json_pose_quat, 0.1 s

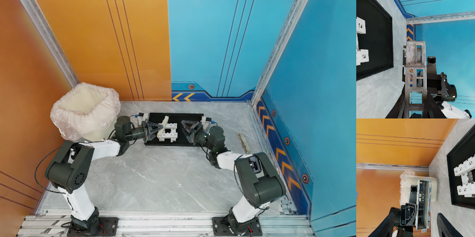R 394 -88 195, 66 75 -5, 1 -8 -100, 58. L 398 30 172, 35 -93 -14, -2 -16 99, 27. Camera -122 -57 871, 64 0 -77, 0 -100 0
{"right": {"position": [0.394, -0.088, 0.195], "rotation": [0.637, -0.686, 0.234, -0.263], "gripper": 0.058}, "left": {"position": [0.398, 0.030, 0.172], "rotation": [0.639, 0.748, 0.107, 0.143], "gripper": 0.027}}

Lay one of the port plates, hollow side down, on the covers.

{"right": {"position": [0.386, -0.123, 0.181], "rotation": [0.572, -0.754, 0.207, -0.247], "gripper": 0.059}, "left": {"position": [0.404, 0.027, 0.159], "rotation": [0.566, 0.802, 0.101, 0.162], "gripper": 0.017}}
